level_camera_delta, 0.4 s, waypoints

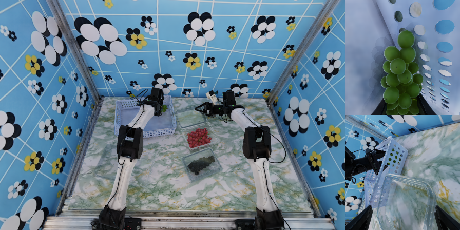R 165 826 683, -90 36 24, 43 81 40, 89. L -90 865 741, 4 77 64, 21 -63 75, 32. Camera 900, 0 79 62, 100 -1 0

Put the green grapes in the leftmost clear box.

R493515503498501497501 L500504498499500500494
